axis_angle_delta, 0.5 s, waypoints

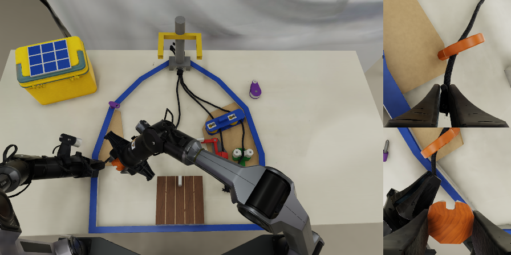R 233 179 136, -5 57 -82, -60 -67 -43, 37. L 253 255 63, 27 -62 -73, -41 -76 50, 7. Camera 9 14 857, 42 -5 -90, -2 -100 5

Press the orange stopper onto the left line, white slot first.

right position: 0.0 0.0 0.4; rotation: 0.41 0.42 0.81 0.6; gripper: 2.7
left position: 0.0 0.0 0.0; gripper: 0.0
